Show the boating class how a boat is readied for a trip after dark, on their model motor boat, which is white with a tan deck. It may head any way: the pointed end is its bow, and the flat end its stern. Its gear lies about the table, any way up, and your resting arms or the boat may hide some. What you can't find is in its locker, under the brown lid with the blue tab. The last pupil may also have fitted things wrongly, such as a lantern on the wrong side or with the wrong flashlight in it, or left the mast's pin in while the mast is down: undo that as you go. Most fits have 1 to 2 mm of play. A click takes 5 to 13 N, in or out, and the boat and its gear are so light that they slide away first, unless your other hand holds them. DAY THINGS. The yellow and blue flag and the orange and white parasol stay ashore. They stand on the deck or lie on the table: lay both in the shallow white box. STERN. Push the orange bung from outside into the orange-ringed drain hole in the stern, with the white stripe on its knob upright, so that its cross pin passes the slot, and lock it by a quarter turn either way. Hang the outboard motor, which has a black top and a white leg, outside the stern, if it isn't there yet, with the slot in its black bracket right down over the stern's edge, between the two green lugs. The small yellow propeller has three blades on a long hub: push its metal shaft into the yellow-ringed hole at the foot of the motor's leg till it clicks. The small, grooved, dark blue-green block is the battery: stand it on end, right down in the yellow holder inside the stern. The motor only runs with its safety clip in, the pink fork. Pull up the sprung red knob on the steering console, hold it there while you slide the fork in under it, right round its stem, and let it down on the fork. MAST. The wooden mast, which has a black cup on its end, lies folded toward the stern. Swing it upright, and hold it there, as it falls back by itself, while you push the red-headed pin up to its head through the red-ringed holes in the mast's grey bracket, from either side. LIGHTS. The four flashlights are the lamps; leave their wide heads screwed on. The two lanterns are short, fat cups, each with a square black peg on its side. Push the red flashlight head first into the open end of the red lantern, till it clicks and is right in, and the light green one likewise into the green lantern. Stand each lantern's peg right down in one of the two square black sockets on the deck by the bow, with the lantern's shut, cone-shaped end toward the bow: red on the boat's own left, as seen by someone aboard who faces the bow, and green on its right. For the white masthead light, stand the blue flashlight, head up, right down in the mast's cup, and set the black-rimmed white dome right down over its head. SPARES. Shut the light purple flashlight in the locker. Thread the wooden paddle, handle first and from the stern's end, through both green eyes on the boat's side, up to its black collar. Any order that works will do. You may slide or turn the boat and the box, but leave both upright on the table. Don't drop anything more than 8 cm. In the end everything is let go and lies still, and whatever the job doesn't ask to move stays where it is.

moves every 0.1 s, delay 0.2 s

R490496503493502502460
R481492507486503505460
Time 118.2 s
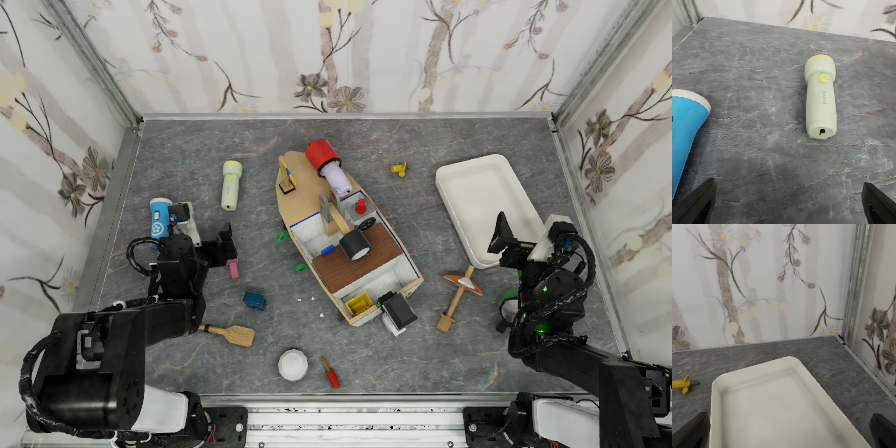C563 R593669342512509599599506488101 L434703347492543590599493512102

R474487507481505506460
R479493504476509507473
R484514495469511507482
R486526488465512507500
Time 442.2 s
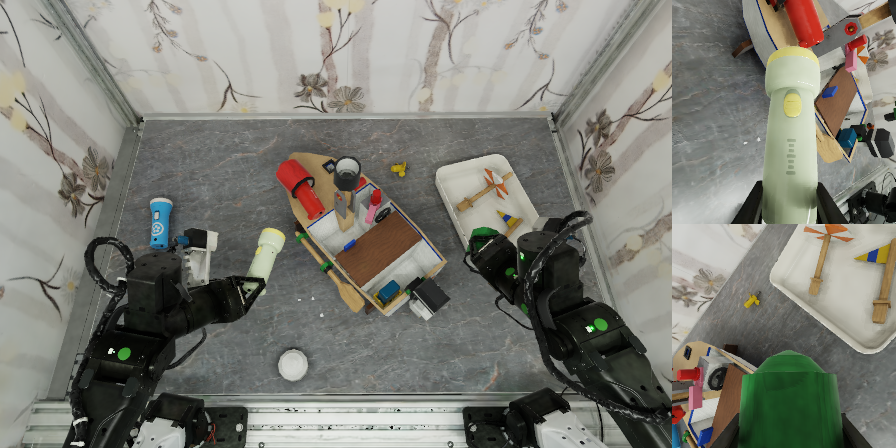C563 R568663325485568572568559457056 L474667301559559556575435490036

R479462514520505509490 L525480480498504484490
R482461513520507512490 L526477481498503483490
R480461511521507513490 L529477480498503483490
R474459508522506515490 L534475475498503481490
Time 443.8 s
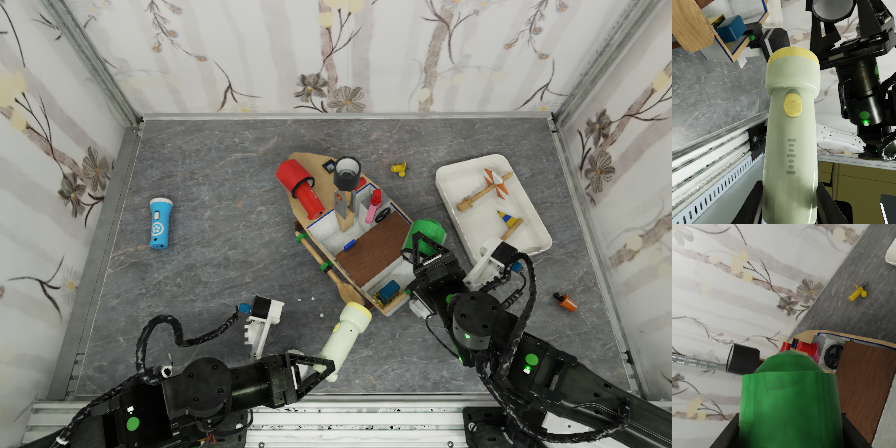C563 R538648320469524592543590491056 L506655265590533529536407493036

R488468493510505531490 L509463505503497482490
R492470493509504531490 L506465503503498484490
R493474492507503531490 L505469502503499486490
R491481490506502529490 L505473501503499488490
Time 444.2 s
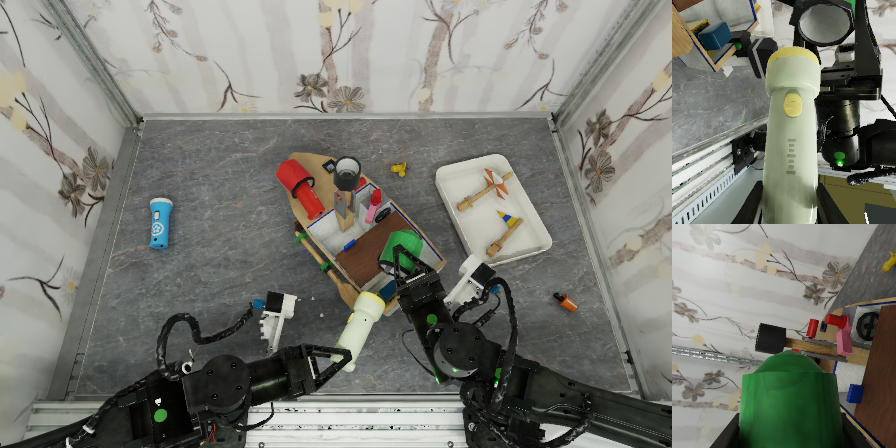C563 R530646315465510593524597499056 L511653268590527533530405496036

R493483492505501526490 L505476501503499489490
R496482494504502524490 L504480501502500491490
R498483496503501523490 L502485501502500493490
R497485496503501521490 L501490501501500496490
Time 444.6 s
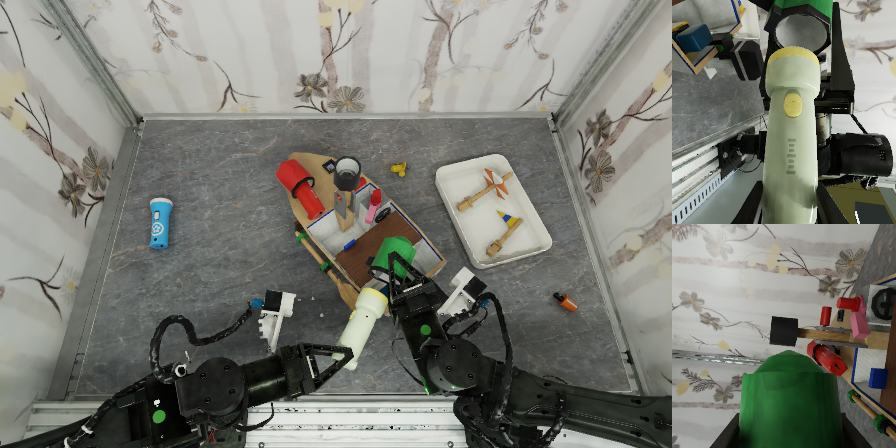C563 R527647311465501593508600502056 L511648269592521534523403495036

R497488496503500519490 L501495499
R496489495502500518490
R497488495502500516490
R497488497502499513490
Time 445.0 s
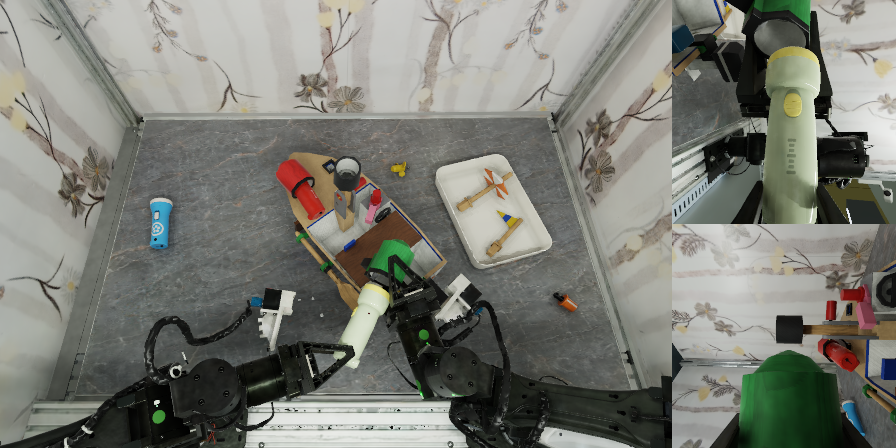C563 R526648310466496594496600503056 L512645269593516534519402494036

R498488498502499510490
R499488499502499508490
R498489499502499508490
R498489499501499507490
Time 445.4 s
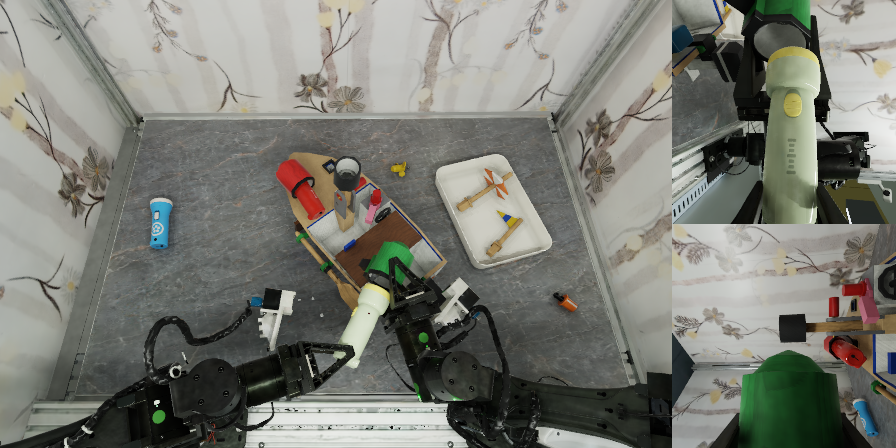C563 R526648310466493594490599504056 L512645269593516534519402494036

R498491499501499506490
R498492499501499504490
R498493499501500503490
R498495500
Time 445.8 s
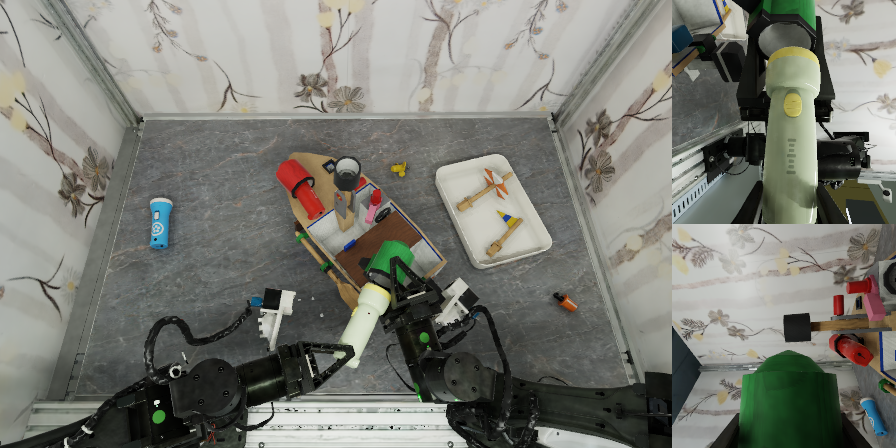C563 R527646309467491594485599504056 L512645269593516534519402494036

R498497500
R499497501
R499497501
hold
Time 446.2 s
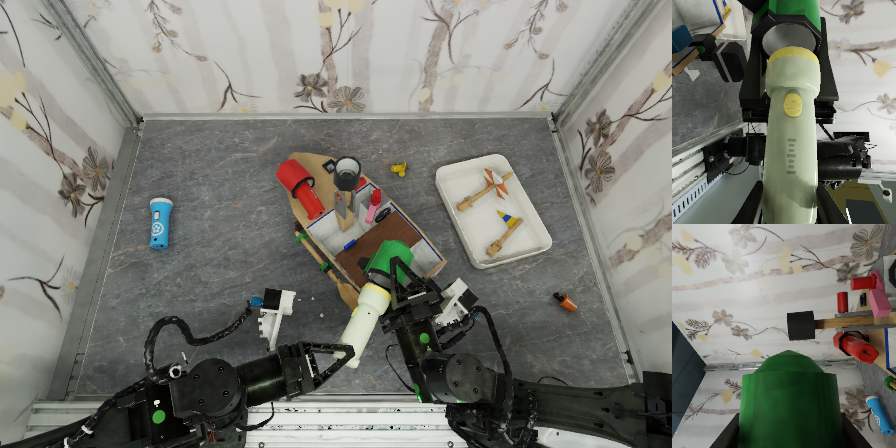C563 R526646309466490594483598505056 L512645269593516534519402494036

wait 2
L502500505500498501490
L503500509500497502490
L504500511500497502490
L504499510499497502490
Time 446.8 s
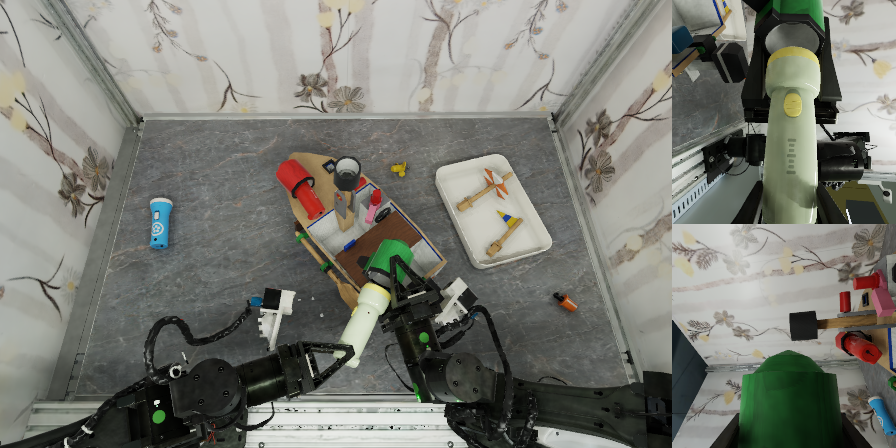C563 R526645309467489594483598505056 L512645269592516535519402494036

L504497508
R500502499 L504495507500498501490
L504495507
L504495508
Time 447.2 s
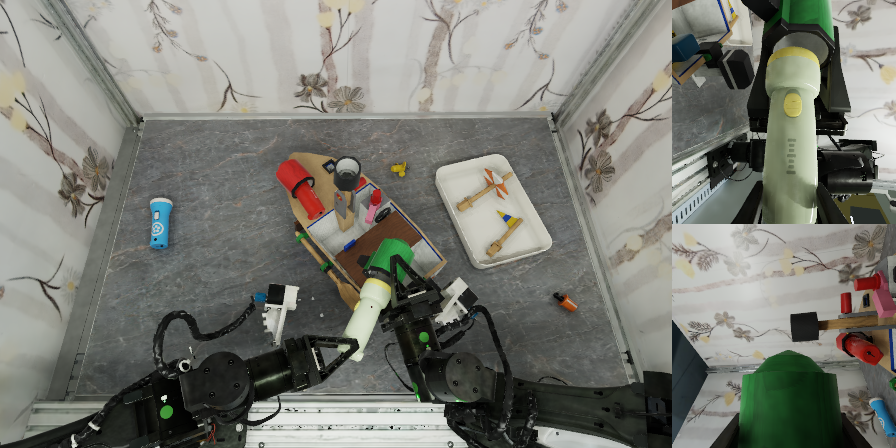C563 R526645309467489594483598505056 L514646271591519537522403496036

L503496509
L502496507
L502496505
R498501499 L501496505
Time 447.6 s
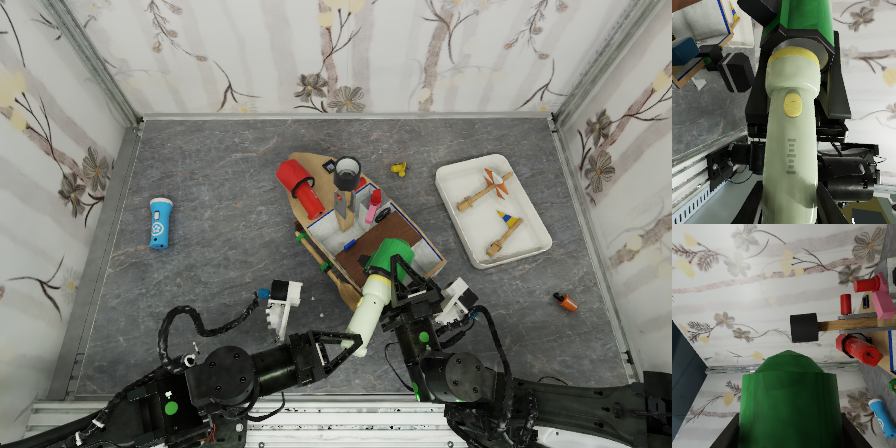C563 R527645310468489594483598505056 L515646273591520537523403496036

R498501499 L501496505
R498501498 L501496505
R498501498 L501496505
R498501498 L501496504
R498500498 L501496504
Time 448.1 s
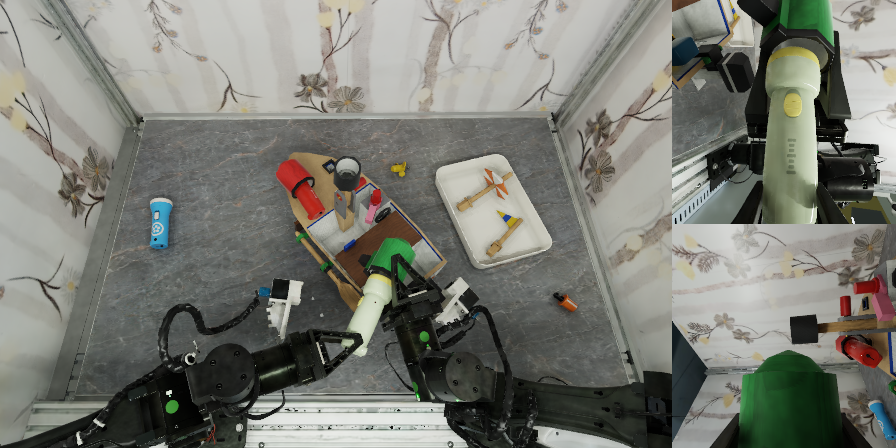C563 R527645310469490594483598505056 L515646273591520536523403496036

R497500498 L500495504
R497500498 L500495503
R497500498 L500495503
R497500498 L500495503
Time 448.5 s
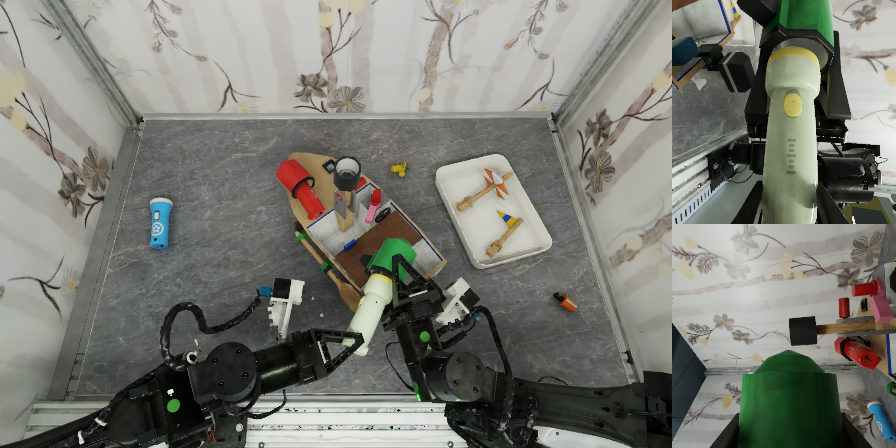C563 R527645310469490594484598505056 L515646273591521536524403497036

R497499498 L500496503
R497499498 L498495501
R496499498 L498495498501499498490
R496500498 L499494501
R497500498 L500494504501498499490
R497500498 L500494504
R497500498 L501494506
R497500499 L502495507
R496500499 L501495507
R495500498 L501495507
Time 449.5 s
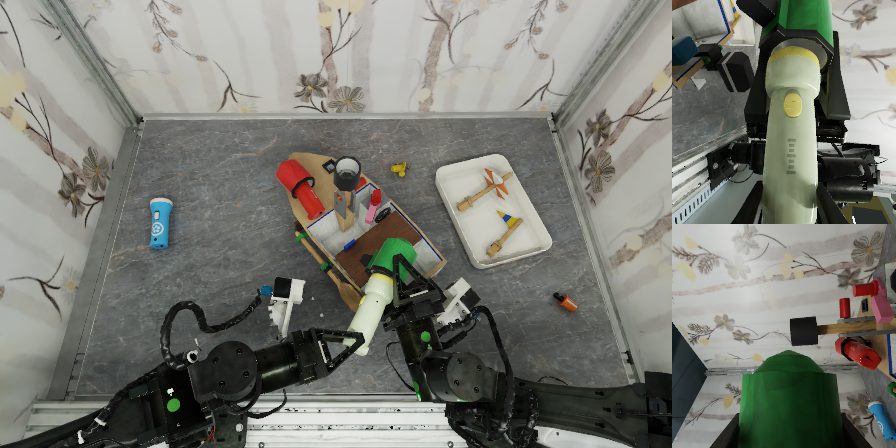C563 R528645310469490595483598505056 L515645273591521535524403497036

R495500497500497500490 L500495506
R495500497500497500490 L500495506
R494500497500497500490 L500495505501497498490
R494500497500497500490 L500495505501497498490
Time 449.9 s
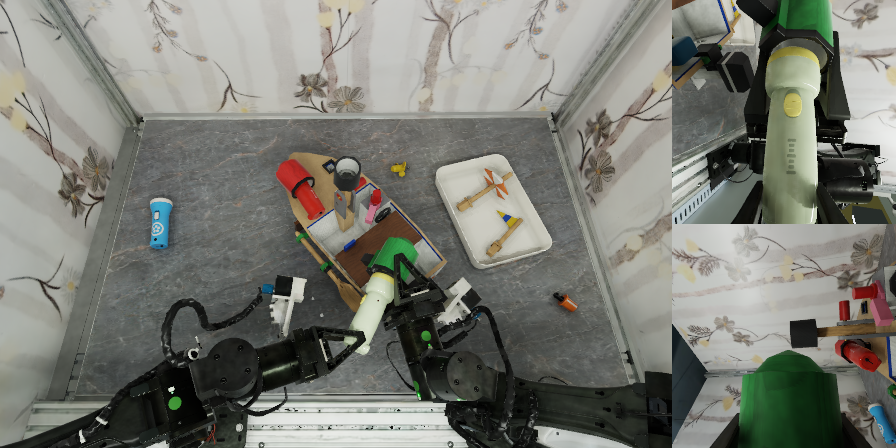C563 R528645310470490595483598505056 L516645273591522535524403497036

R494500497500497500490 L500496506501497499490
R494500497500497500490 L500496506501497499490
R494500497500497500490 L500496505501497498490
R494500497500496500490 L500496505501497498490
R494500497500496500490 L500496505501497498490
R494500497500496500490 L500496505501497498490
R493500497500496500490 L499496505501497498490
R493500497500496500490 L499496505501497499490
R493500497500496500490 L499496505501497499490
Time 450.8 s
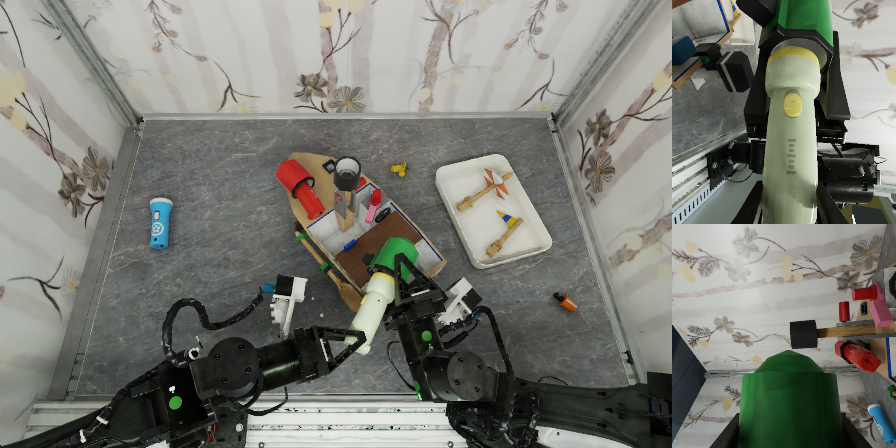C563 R528645310470490595484599505056 L516645274591522535524403497036

R493500497500496500490 L498496502501498498490
R493500497500496500490 L497495499502499497490
R493500497500496500490 L496495499502499497490
R493500497500497500490 L498495502501498498490
L501500503
R501501502 L501500502
R501501502 L501499503
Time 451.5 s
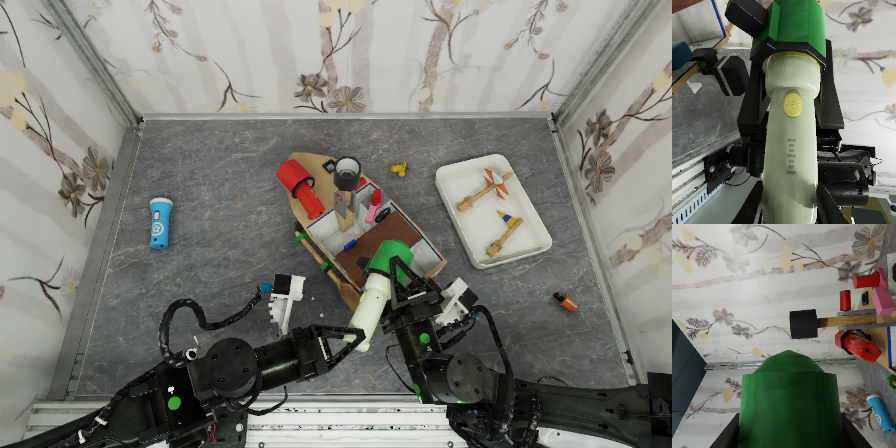C563 R526645309466490593484599505056 L516644274591520536523403496036

R501501502 L502499505
L501499505
L501499504
L500499502
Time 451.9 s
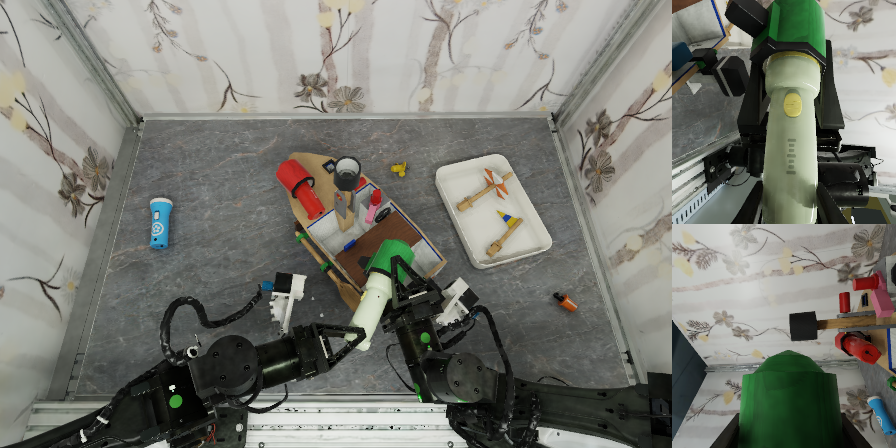C563 R527645309467490594483598505056 L516644275591520536523403496036

R498500500 L500498502
R498500500 L500498502
R498500500 L500498502
R498500500 L500498502
R498499500 L500498502
R498499500 L500498502
R498499500 L500498502
R498499500 L500498502
R498500500 L500498502
R498499499 L500498502
R498499500 L498501503501502499490
R498499500 L497503505502505499490
R498499500 L499503511502505499490
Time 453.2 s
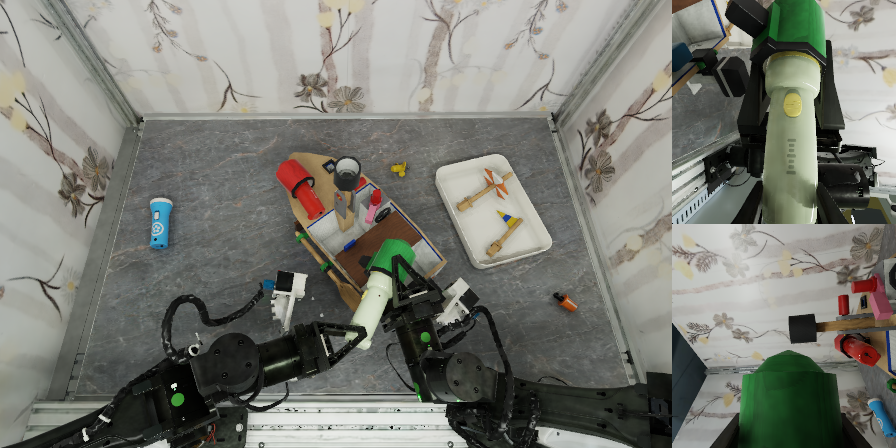C563 R527645310468490594483598505056 L516644275591520535523403496036

R498499499 L501503516502503499490
R497499498 L502503513
R494499497501497499490 L502502515
R491498495501495499490 L501501517502497500490
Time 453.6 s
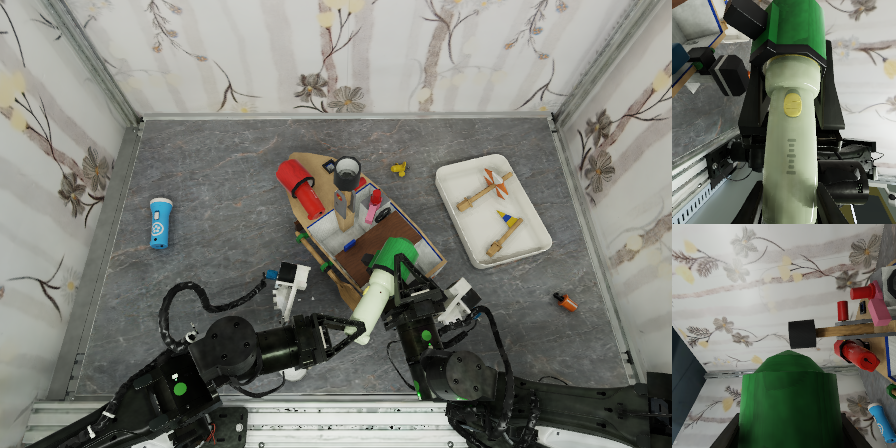C563 R528645310471490595483598505056 L516645277594520529522403494036

R490498495502494499490 L501500519502496500490
R488497494502493499490 L501500520502495500490
R486497492502492499490 L500499521502494500490
R485497491502491499490 L500499522502494500490
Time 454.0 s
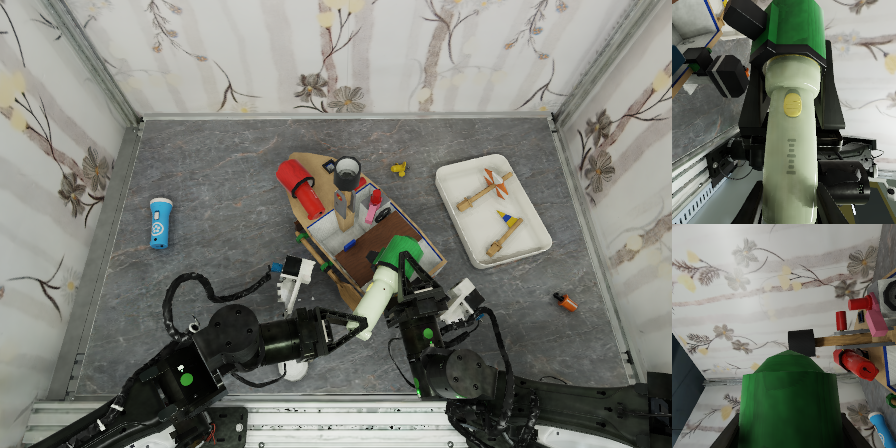C563 R530646311474491596483598505056 L516645278595520526522403493036

R484497491502491499490 L500499521502493500490
R482496490502490499490 L500499522503492500490
R481496489503489499490 L499499524503491500490
R480496489503488499490 L499499523503491500490
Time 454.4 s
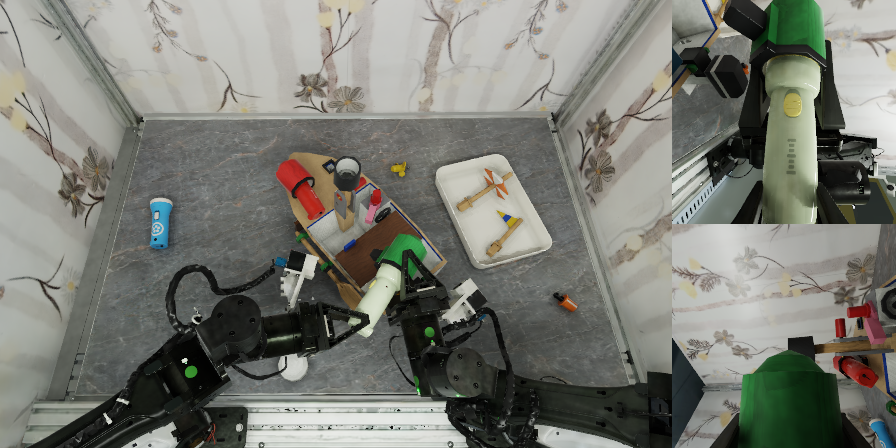C563 R532646312477491597483598505056 L517645279595520523522403493036

R493496497502496500490 L498498513502494499490
R499496499 L497498507501496500490
R504497501 L497500503
R504497501 L497500503
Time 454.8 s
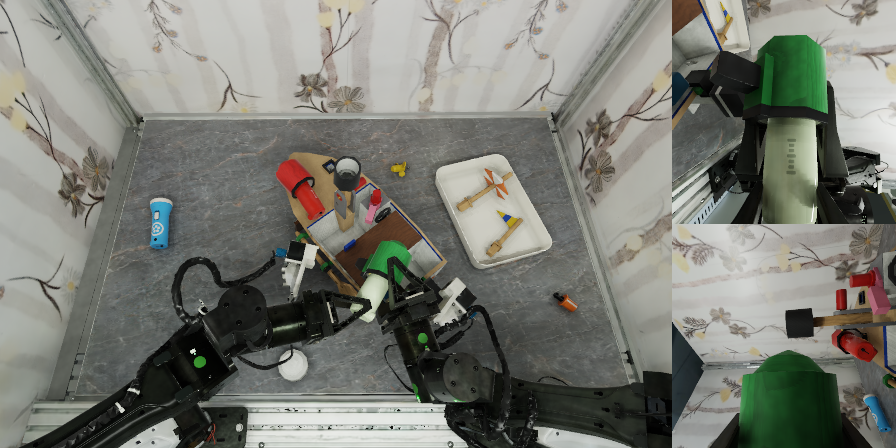C563 R525646309465490593484599504056 L518646285594520528523403493036

R503497501 L497500503
R503498501 L497501503
R503498501 L497501503
R503499501 L497501503
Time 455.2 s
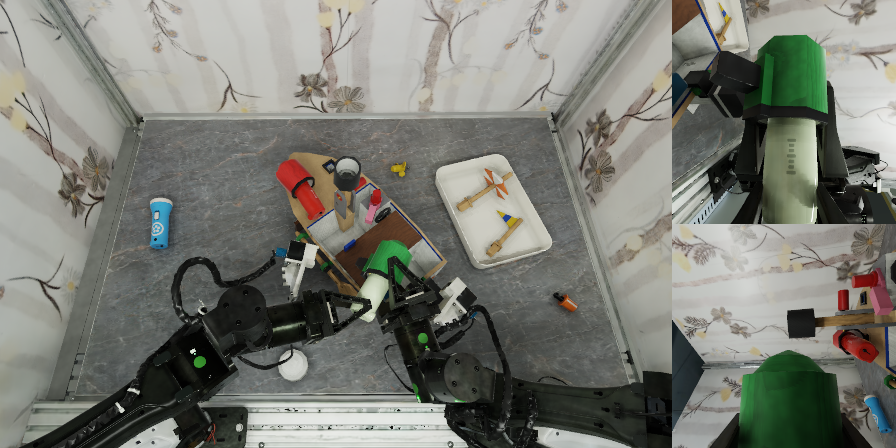C563 R525645309466490593485599505056 L518645285594519528522403492036

R503499501 L498501503
R503499502 L498502503
R503500502 L498502503
R503500502 L498502503
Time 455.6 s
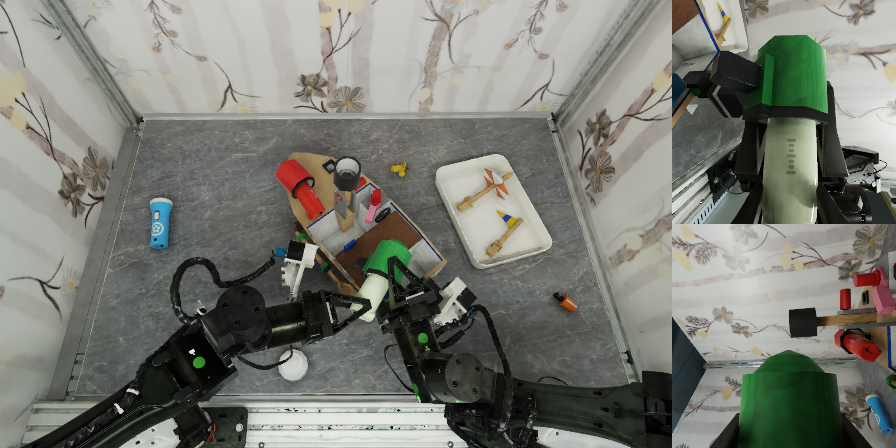C563 R525645309465489593484599506056 L518645285594519528522403492036

R503500502 L498502503
R504500502 L498502503
R504500502 L501502504
R504500502 L504502505500497501490
R504500501 L507502506500497501490
R503500501 L509502507501497501490
L508502507501497500490
L506502506
R498499499 L504501505
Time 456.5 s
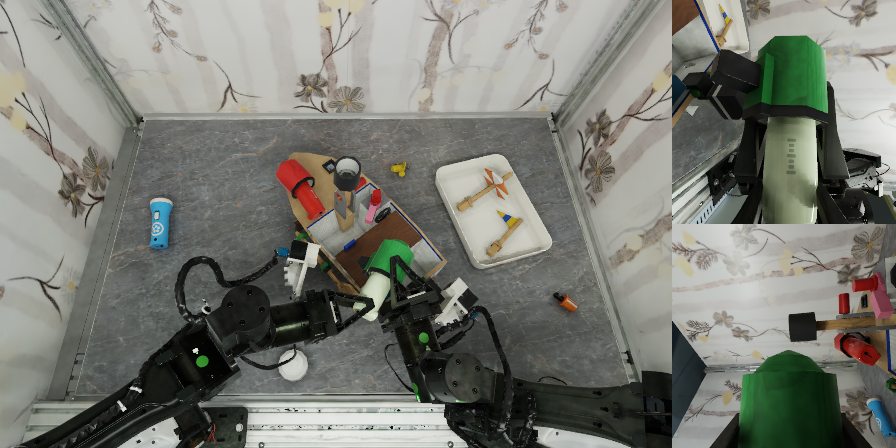C563 R526645309468490594484599505056 L519645285593520529523403492036

R497499499 L503501504
R497499498 L502501504
R497499498 L502501504
R497499498 L502501504
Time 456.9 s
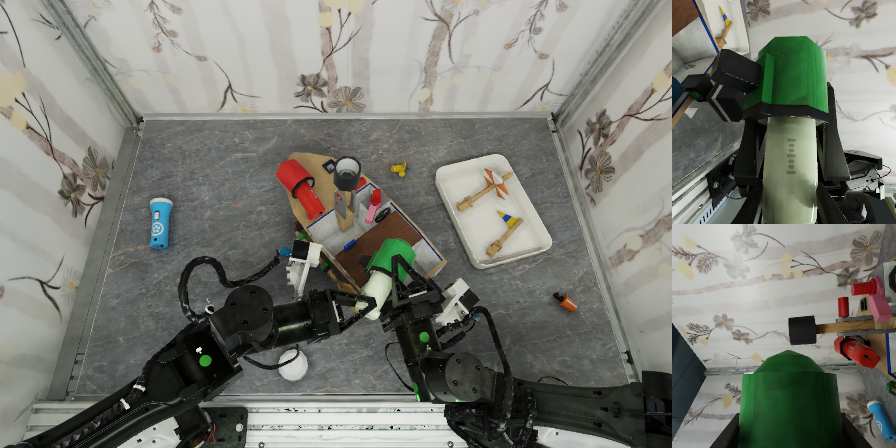C563 R527645310469490594483598505056 L520645286593520530523403492036

R497499498 L502501504
R497499498 L502501503
R496499498500497500490 L501501503
R496499497500497500490 L500500503
R495500497500497499490 L500501503
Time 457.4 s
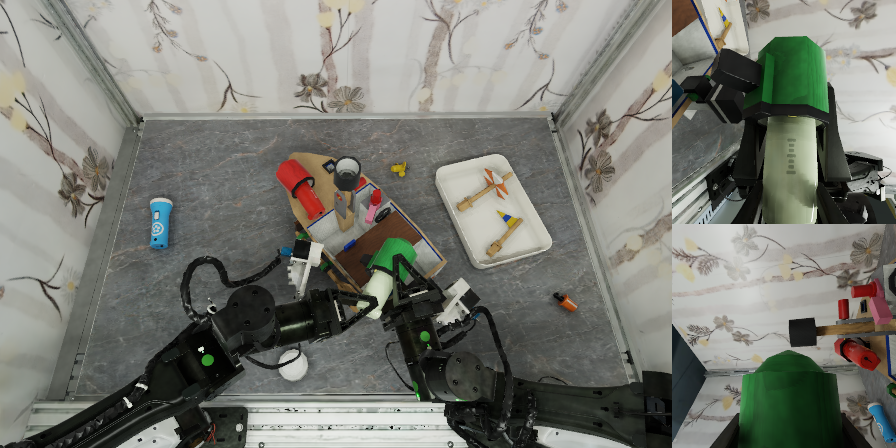C563 R528645310470490595483598505056 L521645286593520531523403492036

R495500497500497499490 L500501502
R495500497500497499490 L500501502
R495500497500497499490 L500501502
R495500497500497499490 L499501503
R495500498500497499490 L499501503
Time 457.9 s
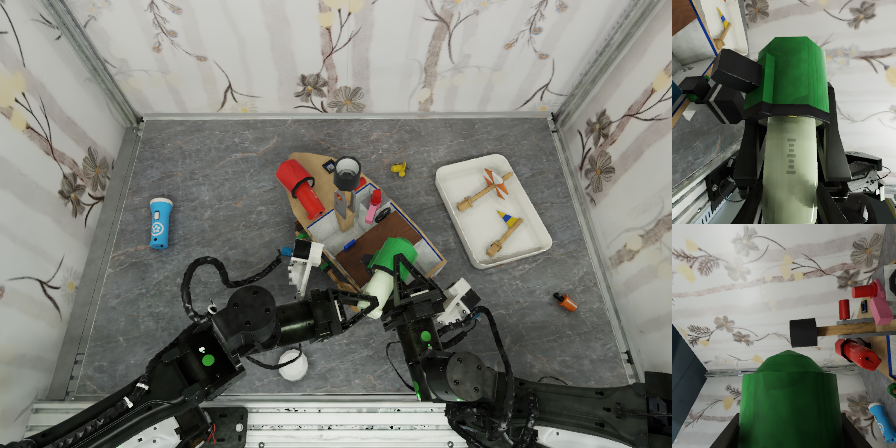C563 R528645310470490595483598505056 L521645286593519531523403491036

R495500498501497499490 L499501502
R495500498501497500490 L499501502
R494500498501497500490 L500501501
R494500497501497500490 L500501500500500500490
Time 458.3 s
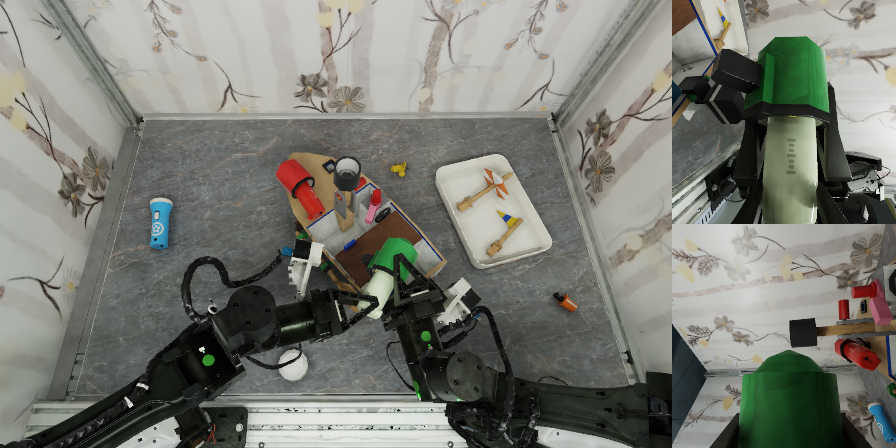C563 R528645310470490595483598505056 L521645286593519531523403491036

R494500497501497499490 L500501500500500500519
R495500498501497500490 L500501500500500500519
R495500498501497500490 L500501500500500500518
R502501502 L504502486499508500500
R507503505499504499490 L507503479498512500500
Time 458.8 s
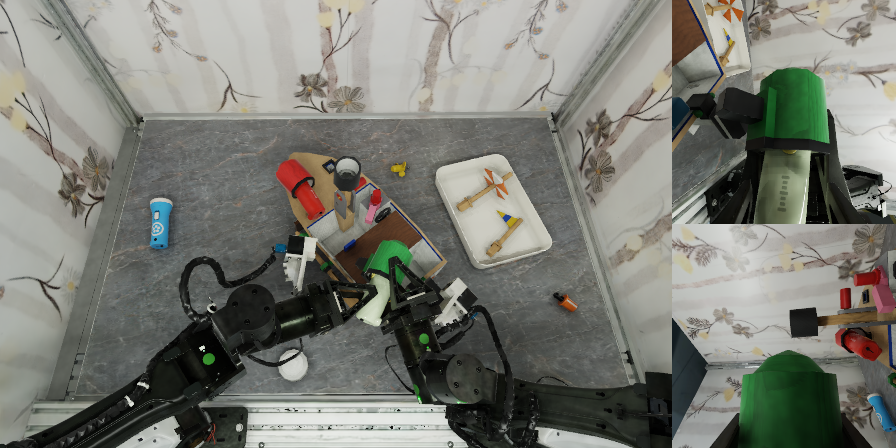C563 R525645308464489593483598505056 L520645291590518540524403492053

R508503505499505499490 L507504478497513501500
R507503504499504499490 L497502478498512501500
R506503504499504499490 L488501478498510501500
R505502503499503499490 L483500478498509501500
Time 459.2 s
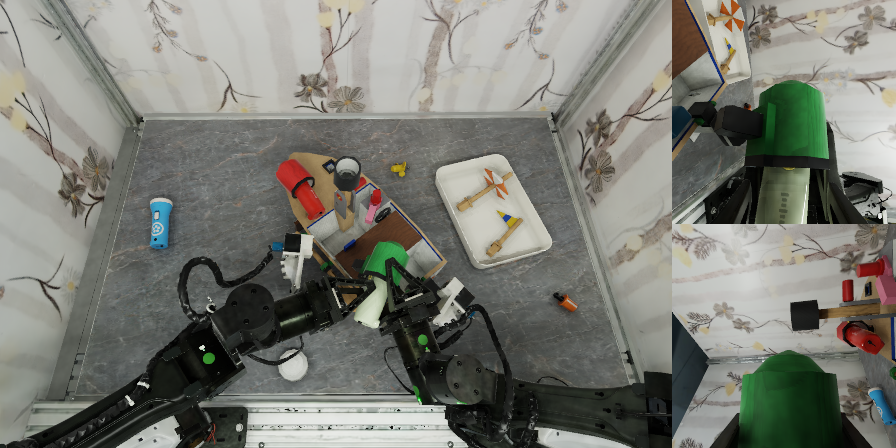C563 R524644308463489592482598505056 L519645292590518540523403492053

R504502502 L487506482497508502500
R502502501 L490514484496508504500
R501502501 L492519485495507505500
L490518486496507505500
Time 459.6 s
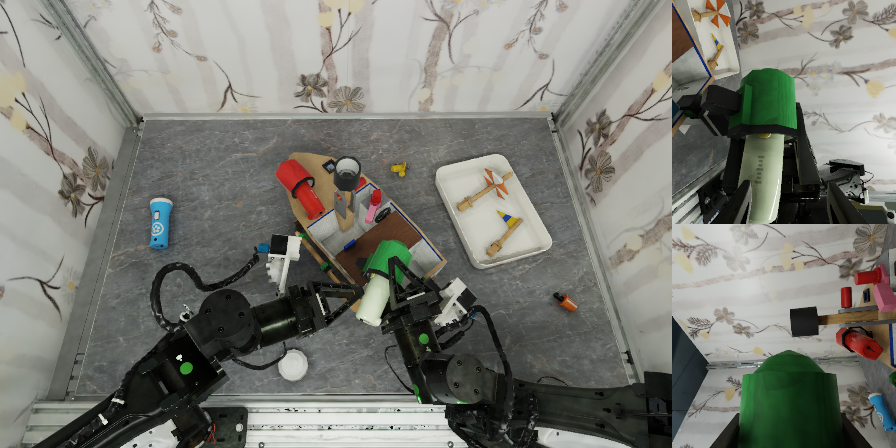C563 R525645309465489593482598505056 L515639288591514538519402489053

L491514486497507504500
L492513486497507504500
L493515486496507504500
L493515486496507504500
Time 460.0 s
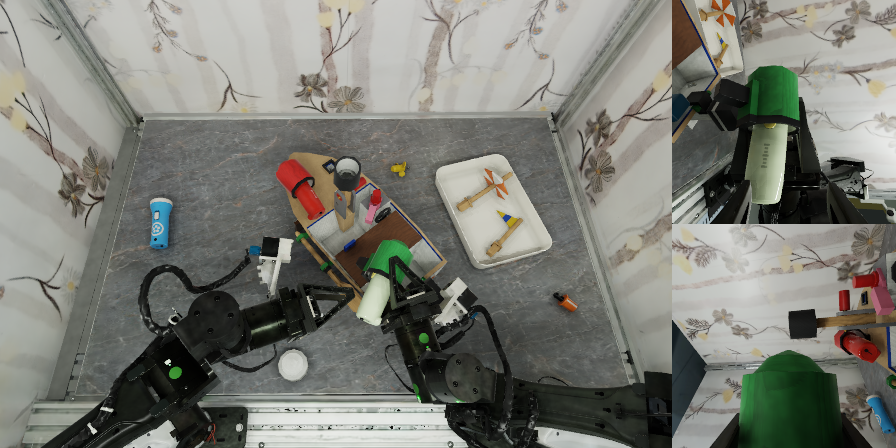C563 R526645309466490593484599505056 L511640287591515538520403490053

L495515487496507504500
L498515488496507504500
L501516488497507504500
L501515489497507503500
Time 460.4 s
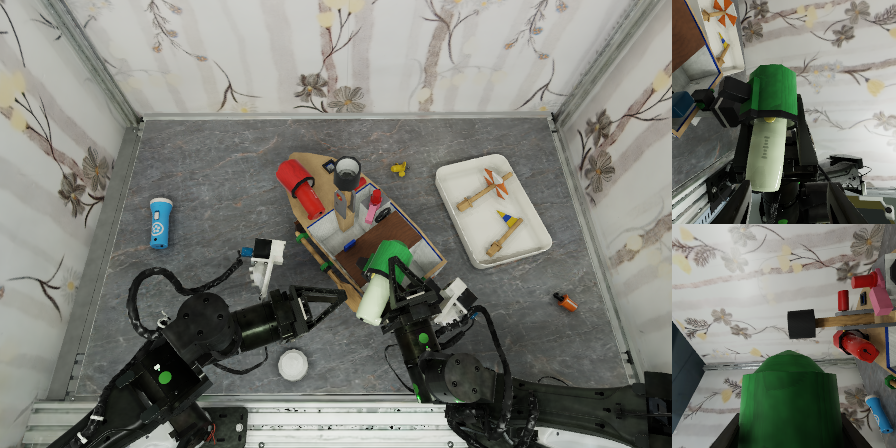C563 R526645309466490593484599505056 L509639286591515538520403490053

L501514490497506503500
L502513490497506503500
L501510491498505503500
L501507493499504502500
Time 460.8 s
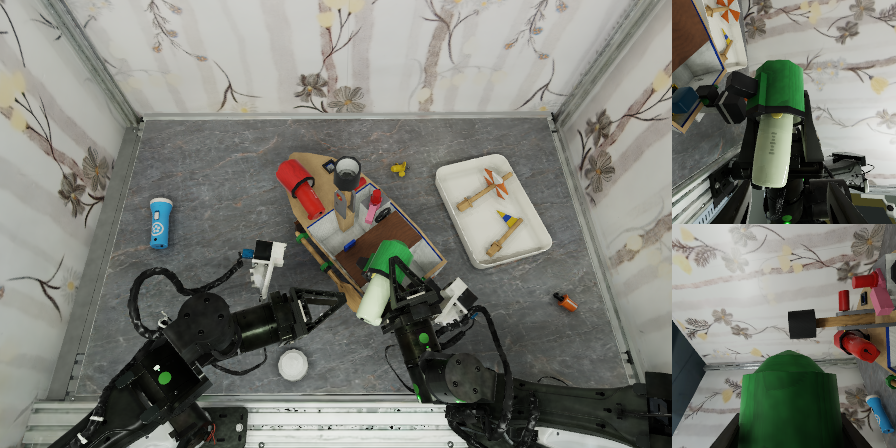C563 R526645309466490593484599505056 L509641286592517536522403491053

L501504496499503501500
L501502498
hold
hold
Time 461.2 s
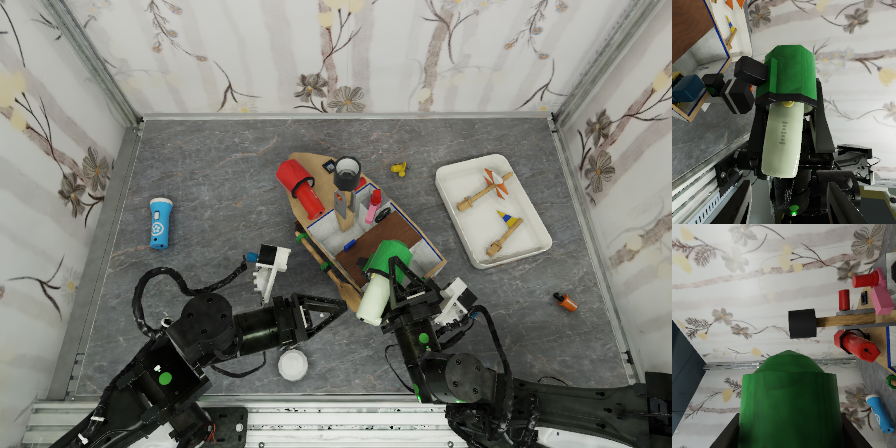C563 R526645309466490593484599505056 L509643283593519532523403491053

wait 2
L499499501
hold
R506481513500498498490
R513463526501495495490
R515446537502492492490
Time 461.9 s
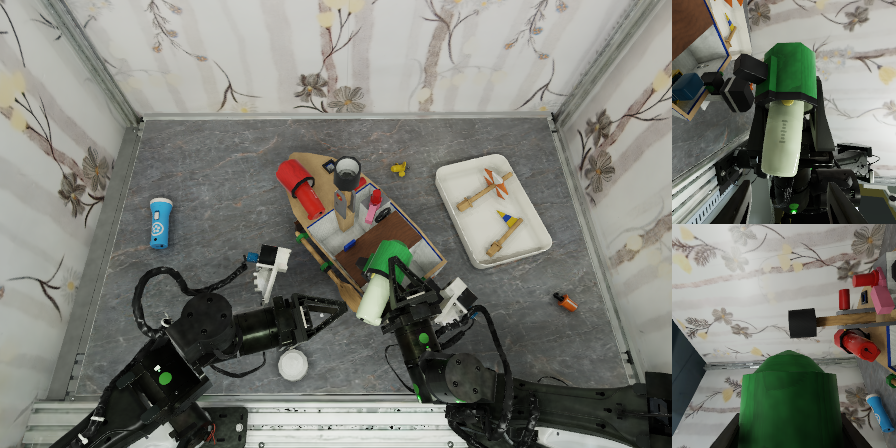C563 R526645309465490593484599505056 L509643283593519531523403491053

R507443538501487489490
R496456538499481482490
R490468539497478478490
R489473541497476477490
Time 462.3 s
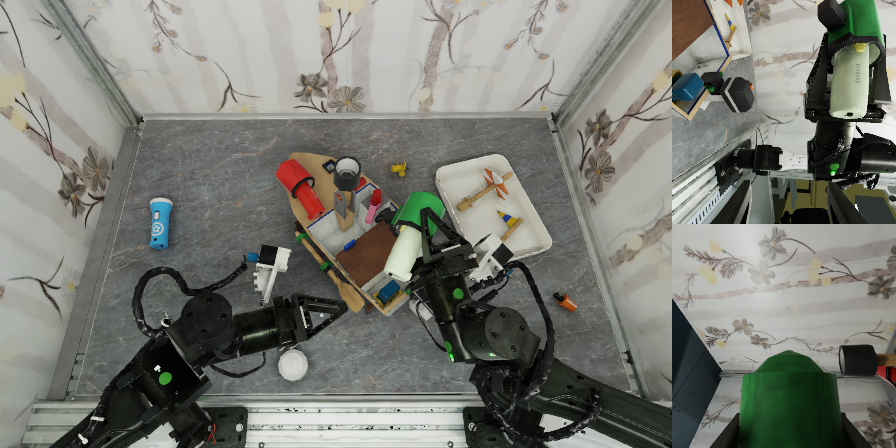C563 R536625322466485593485598510056 L509643283593519531523403491053

R486472542497474477490
R484479538498474478490
R483482533499475480490
R484487525500477482490
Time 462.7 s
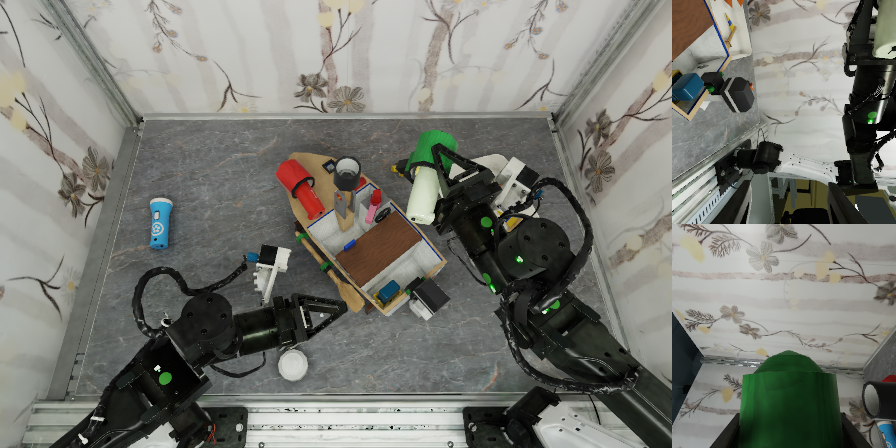C563 R538612340451495587501600507056 L509643283593519531523403491053

R485488527502478482490
R488488531503478482490
R489490525504482485490
R488499527504482485490
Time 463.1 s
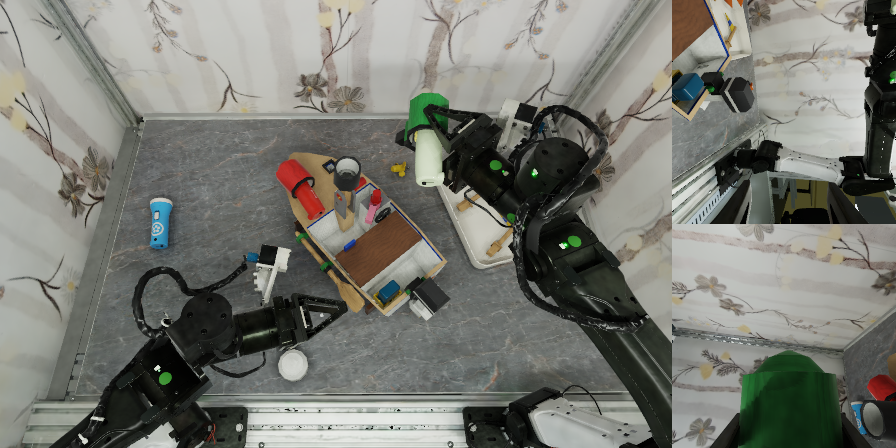C563 R536607352435506576516599506056 L509643283593519531523403491053

R486506528504481483490
R489503524504484487490
R489512525504485486490
R487519523504484485490
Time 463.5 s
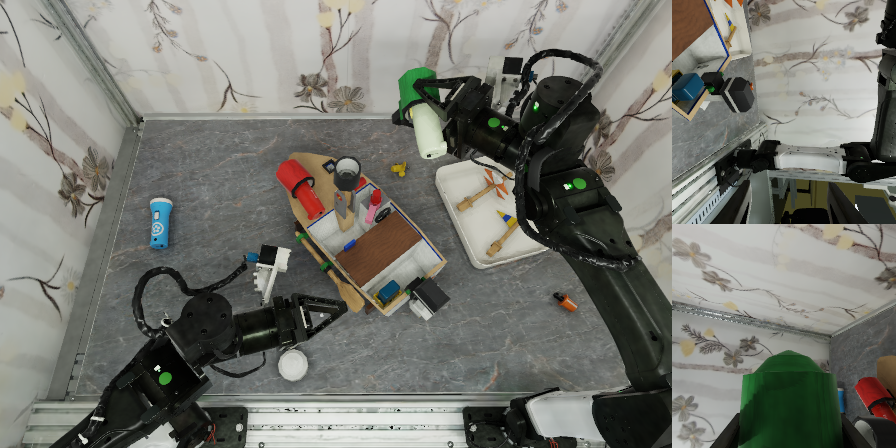C563 R532607363425515564528596510056 L509643283593519531523403491053

R486515521505486487490
R487524522505486487490
R486531520504486486490
R486530522505486487490
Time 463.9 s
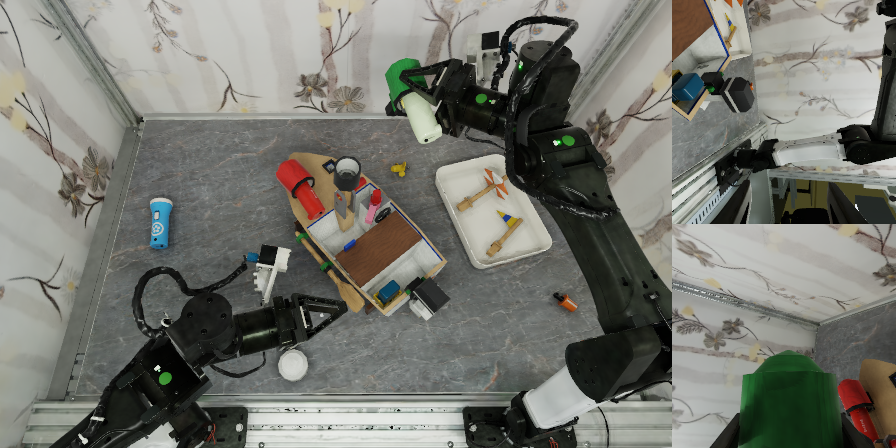C563 R528612370419524553537592515056 L509643283593519531523403491053

R484534521505486487490
R483539518504487487490
R481540516504486487490
R485529510504489491490
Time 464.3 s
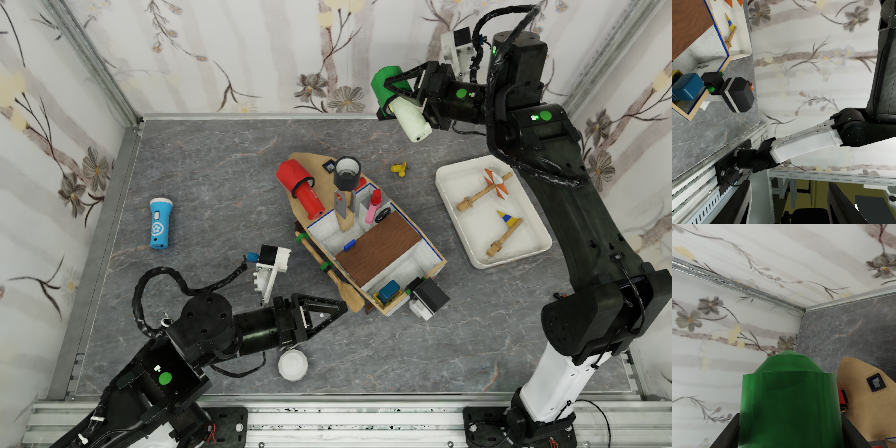C563 R523622377416533543545587522056 L509643283593519531523403491054

R485531508504490492490
R482534506503489492490
R478537510504488491490
R481531509504490493490
